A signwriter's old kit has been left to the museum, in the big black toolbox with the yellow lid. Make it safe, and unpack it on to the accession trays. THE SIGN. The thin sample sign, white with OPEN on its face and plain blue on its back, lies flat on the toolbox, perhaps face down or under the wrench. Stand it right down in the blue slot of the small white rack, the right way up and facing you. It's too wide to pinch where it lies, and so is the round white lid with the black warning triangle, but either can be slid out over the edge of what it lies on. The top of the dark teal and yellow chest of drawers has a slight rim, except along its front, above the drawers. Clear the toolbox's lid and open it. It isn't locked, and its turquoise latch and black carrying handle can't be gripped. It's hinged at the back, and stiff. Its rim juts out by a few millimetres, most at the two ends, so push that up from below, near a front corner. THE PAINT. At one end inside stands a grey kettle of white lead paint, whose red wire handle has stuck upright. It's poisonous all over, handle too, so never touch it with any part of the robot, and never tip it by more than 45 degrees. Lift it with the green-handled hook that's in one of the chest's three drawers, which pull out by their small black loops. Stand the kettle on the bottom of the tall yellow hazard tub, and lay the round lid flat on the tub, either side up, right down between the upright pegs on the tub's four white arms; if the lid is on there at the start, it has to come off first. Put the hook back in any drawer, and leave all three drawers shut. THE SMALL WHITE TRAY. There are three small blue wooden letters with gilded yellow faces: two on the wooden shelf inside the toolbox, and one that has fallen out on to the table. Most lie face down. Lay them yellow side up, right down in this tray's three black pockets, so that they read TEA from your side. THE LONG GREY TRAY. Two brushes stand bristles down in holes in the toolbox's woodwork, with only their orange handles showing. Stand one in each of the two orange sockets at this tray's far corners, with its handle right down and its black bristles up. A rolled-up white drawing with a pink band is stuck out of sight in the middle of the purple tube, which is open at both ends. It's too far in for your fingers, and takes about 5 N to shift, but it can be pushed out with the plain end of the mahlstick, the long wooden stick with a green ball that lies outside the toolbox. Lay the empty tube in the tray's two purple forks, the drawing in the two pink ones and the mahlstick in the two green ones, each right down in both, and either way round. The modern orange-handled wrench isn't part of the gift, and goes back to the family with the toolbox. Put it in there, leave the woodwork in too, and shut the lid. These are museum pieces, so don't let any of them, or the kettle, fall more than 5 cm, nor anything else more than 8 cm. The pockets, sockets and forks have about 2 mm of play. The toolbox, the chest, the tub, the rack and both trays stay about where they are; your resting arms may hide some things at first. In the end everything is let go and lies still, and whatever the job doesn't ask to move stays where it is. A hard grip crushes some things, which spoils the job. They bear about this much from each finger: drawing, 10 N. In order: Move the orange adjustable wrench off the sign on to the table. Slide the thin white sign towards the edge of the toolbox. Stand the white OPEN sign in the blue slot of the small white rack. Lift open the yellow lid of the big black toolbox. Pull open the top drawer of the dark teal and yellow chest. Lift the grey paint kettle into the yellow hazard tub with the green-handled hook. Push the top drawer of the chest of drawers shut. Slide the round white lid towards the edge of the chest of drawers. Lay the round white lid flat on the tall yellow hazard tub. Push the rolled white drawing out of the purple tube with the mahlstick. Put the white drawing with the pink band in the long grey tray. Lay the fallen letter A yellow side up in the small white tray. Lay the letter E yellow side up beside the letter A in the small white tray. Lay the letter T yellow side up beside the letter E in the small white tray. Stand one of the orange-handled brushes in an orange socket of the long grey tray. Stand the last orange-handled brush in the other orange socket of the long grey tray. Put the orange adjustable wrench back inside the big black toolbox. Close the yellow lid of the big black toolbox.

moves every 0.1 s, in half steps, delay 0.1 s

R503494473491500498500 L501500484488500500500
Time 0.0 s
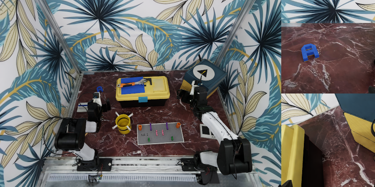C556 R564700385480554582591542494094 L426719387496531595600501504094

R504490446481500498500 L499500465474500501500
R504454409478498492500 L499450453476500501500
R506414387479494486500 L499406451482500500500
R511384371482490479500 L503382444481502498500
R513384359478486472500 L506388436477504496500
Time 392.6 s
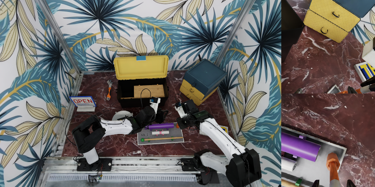C556 R556719342486594530592501540031 L530705359572538559570454445049

R504434491 L428464579499498515500
R506436491 L423462576498498513500
R509436484498500498500 L414466570499496515500
R512434477495500497500 L409468567497494515500
R508422488502500500500 L397474565495492515500
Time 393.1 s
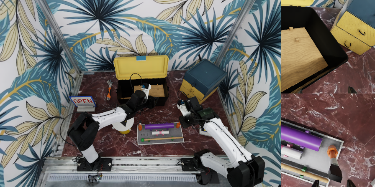C556 R557707339486594530592501540031 L514700380563545563577458453049

R502412500509500502500 L386476563493490516500
R501434504509500502500 L366480563493486518500
R501460504 L353480560492482520500
R504486499 L343484551492480520500
R502490502 L338486546490478522500
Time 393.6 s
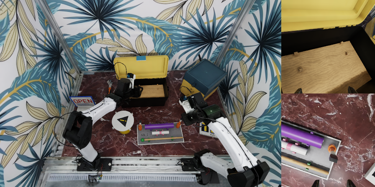C556 R558697339485593533592501540031 L489698395550554568586463466049

R501488506 L336496537489476525500
R499486506 L335504533487474525500
R499486506 L336522528485474529500
R499490506 L335540531484472534500
R501496504 L352578537479476539500
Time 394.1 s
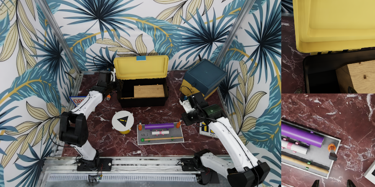C556 R558696339485593534592501539031 L456698406527563573595473487049

L368608542474480542500
L404636541471490538500
L432646538471498536500
L459628529475504527500
L474602523480506522500
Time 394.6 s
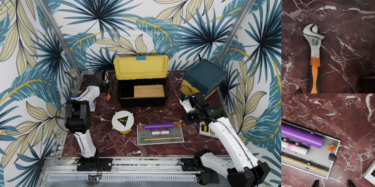C556 R558695339485593534592500539031 L435725415505580560600494500049

L480550514491504514500
L483514507498502511500
L484496503502500508500
L486494503501500506500
L486494503
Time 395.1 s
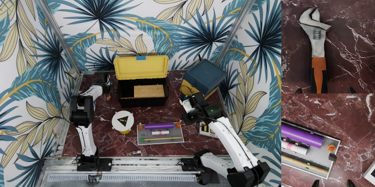C556 R558695339485593534592500540031 L434732417502582557600498498049

L488494502
L490494502
L492496500
L496498499
hold
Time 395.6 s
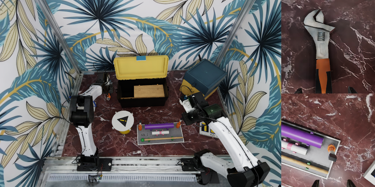C556 R558695339485593534592500540031 L433731417501582557600500498049

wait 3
L499508504500498500500
L498518509502496500500
L496528513
L497538515
L497552517
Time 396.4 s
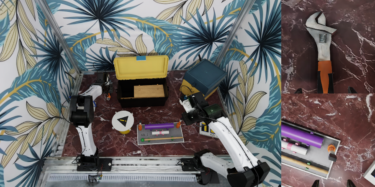C556 R558695339485593534592500540031 L432732418500581558600501499049

L496558521
L497558525498496498500
L498554529
L499534525
L501520514
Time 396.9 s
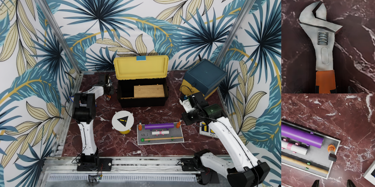C556 R558695339485593534592500540031 L432742422500583556600501499049

L500512508
L499514504
L499514504
L501514504
L501514504500498498460
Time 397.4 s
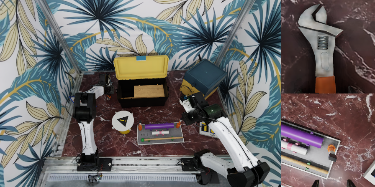C556 R558695339485593534592500540031 L432742422500582557600501499049

L500512502500498498460
L502512498498498498469
L501512496498500498478
L501512496498500498479
L501510496498500498479
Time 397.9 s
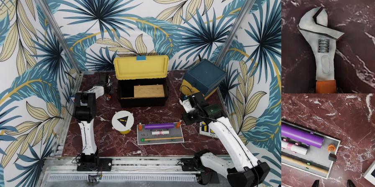C556 R558695339485593534592500540031 L431742423499581558600501500022

L501510496
L501510496
L501510496
L501510496
L501510494
L501510494
L501510494
L501510494
L499510494
L501510494
L501510494
L501510494
L501510494
L499498486492500502490
L500486478488500502490
L500458478488502500490
L502428479490502500490
L499400462489504496490
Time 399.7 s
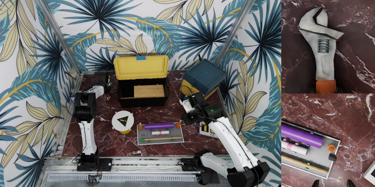C556 R558695339485593534592500540031 L431741423499583556600500501022

L493374446488508492490
L485332425491512487490
L476292419501512484490
L486262417511520484490
L501252412517528482490
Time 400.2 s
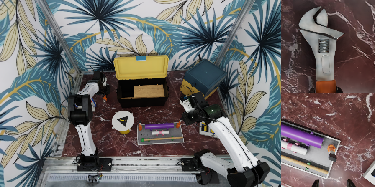C556 R558695339485593534592500540031 L426727408507591542600492500022

L534264406519542484490
L559282397520556486490
L592312398522574489490
L616332404527586491490
L634364427531596494490
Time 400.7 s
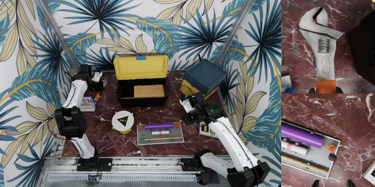C556 R558695339485593534592500540031 L433699392526588540595484473022

L650386442536604495490
L656412463538606497490
L653432478540606496490
L655466498538604495490
L656492508534602495490
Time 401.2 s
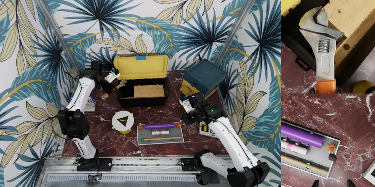C556 R558695339485593534592500540031 L461694388547584525562489422022

L655514518529594494490
L652522525527588493490
L634522529524572489490
L616518528522560487490
L580504525520542486490
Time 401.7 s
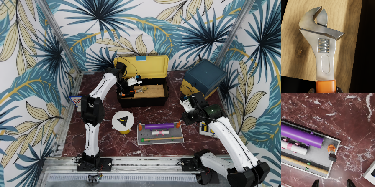C556 R558695339485593534592500540031 L485712394552585504521492403022

L556488526520530486490
L534476520517518484490
L522482516514512487490
L518486509510508490490
L517494505511508492490
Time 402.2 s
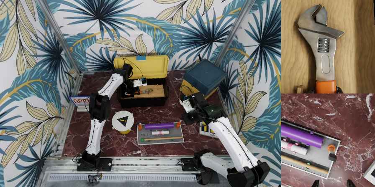C556 R558695339485593534592500540031 L492720399555583501509496400022

L516500499507508493490
L511510496505508495490
L509510496506506499490
L509510496506506499490
L509508496504506499490
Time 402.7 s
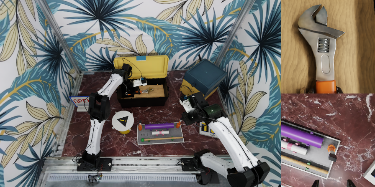C556 R558695339485593534592500540031 L492720399558582502508496400022

L509510496504506499490
L509508496504506499490
L509510496504506499490
L509510496504506499515
L509508496504506499515
L509508496504506501513
L505510495503506504500
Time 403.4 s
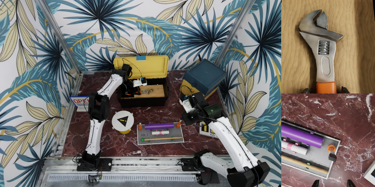C556 R558695339485593534592500540031 L493720400559580502508497400035

L505508495503506504500
L505508495503506504500
L505508495503506504500
L505508495503506504500
L505508495503506504500
L505510495503506504500
L505510495503506504500
L505508495503506504500
L505508495503506504500
L505508495503506504500
L505508495503506504500
L505508495503506504500
L505508495503504504500
L505508495503504504500
L505508495503504504500
R503476518509508502500 L498502492501506504500
R507450535519514504500 L494494489499506504500
R512404563539522511540 L487484488499506504500
R516372582552530514540 L483476487499504504500
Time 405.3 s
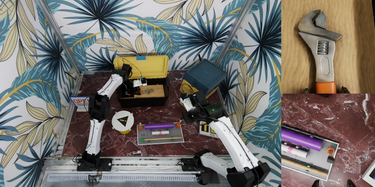C556 R558689343484590541593500536050 L493720399559581502506498400035

R520354590558532515540 L480456500504498501500
R520348592558532517524 L478436513509492496500
R517378576547528513514 L465410529520474488500
R514408560537522511500 L454386544529458480500
R509448537522514506500 L439368553540440474500
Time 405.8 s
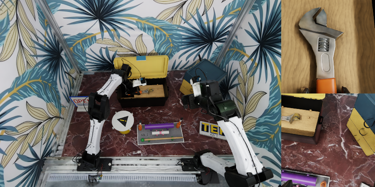C556 R561665357486572568598500521093 L491720400560580503510497401035

R507470523513510504500 L433346562549428470500
R505482515509506502500 L438334559554422465494
R502486512507506503500 L440328559560418462494
R502486512507504503500 L438332557559416460500
R502486510507504503500 L431336554559412460500
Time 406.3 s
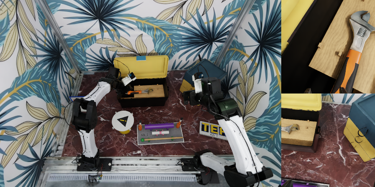C556 R562662359488568572599500517093 L476708405556568547556510418030

R502488508506502501500 L425334556559412460500
R501492506 L420334548561410459500
R501494504 L417330545561410459500
L416330537563410459500
L418332530562412461500
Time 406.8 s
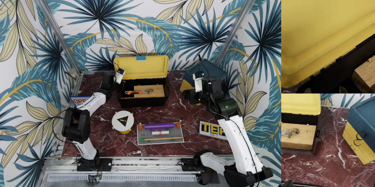C556 R562660360488566574599500516093 L463698411532549581589513457030

L427338521560416462500
L443352511553434467500
L456368505546450473500
L469390498535468481500
L480406494528480486500
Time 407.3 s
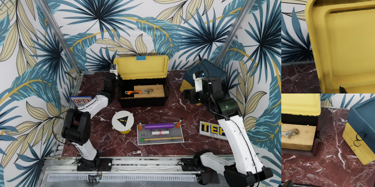C556 R562660361488566574599500516093 L453686417499527596600505500030

L490416492524488489500
L494420491521494492500
L498424490521496492500
L498426490519498492500
L500428490519498492500
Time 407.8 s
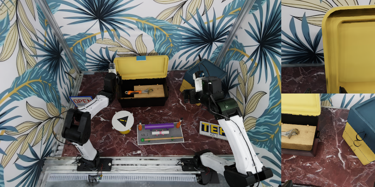C556 R562660361488566574599500516093 L452683417495523597600503505030

L498438492515500495500
L499456496509500496500
L500482500
hold
L500508500
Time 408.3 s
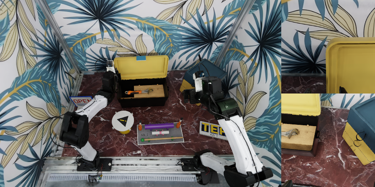C556 R562660361488566574599500516093 L452674416495516599600500505030

L500508500
L500508500
L500508500
L500506500
L500506500
L500506500
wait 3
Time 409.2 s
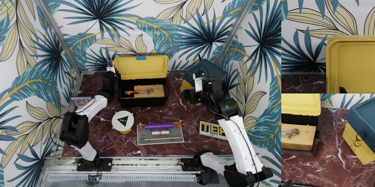C556 R562660361488566574599500516093 L452675416495517598600501505030

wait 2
L502502522
L502506542
L503510556
L501530559
L495534556
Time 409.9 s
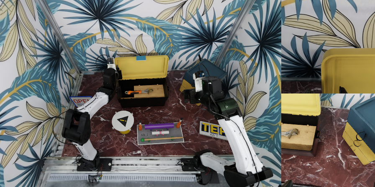C556 R562660361488566574599500516093 L453673422495515599600500505030

L492528555
L493522538
L496522521
L498526509
L497524507
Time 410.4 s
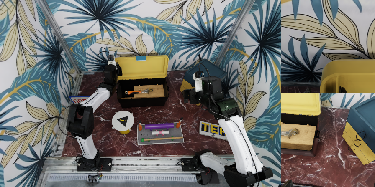C556 R562660360488566574599500516093 L453674428495515599600499505030

L497524507
L497522507
L499518504498500502495
L498510500500500502495
L500502500500500502494
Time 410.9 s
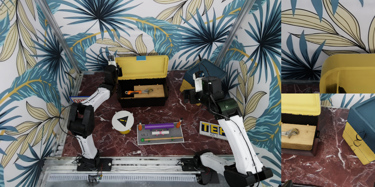C556 R562660360488566574599500516093 L452677429495517598600500505026

L500500498500500502494
L500500498500500502494
L500500498502500502494
L500500498502500500494
L500500498502500500494
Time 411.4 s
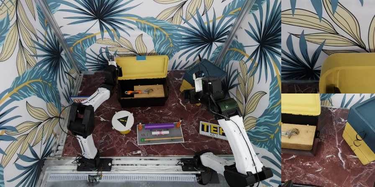C556 R562660360488566574599500516093 L452677429495517598600501505016

L500500498500500500494
L500500500500500500495
L500498500500500500495
L500498500500500500495
L504498499500500500495
